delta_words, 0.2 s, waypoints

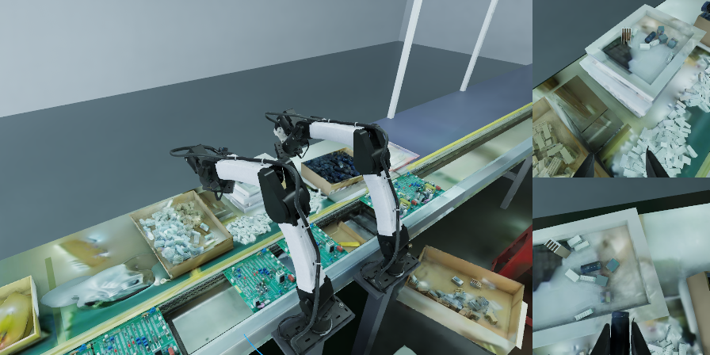R 60 646 1093, -29 78 55, 90 3 44, 16. L -146 637 887, 11 67 74, 99 0 -15, 42. Camera 824, 0 56 83, 100 0 0

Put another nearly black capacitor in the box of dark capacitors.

R right 9 up 1 away 5 cw 1 close 6 L right 0 close 1
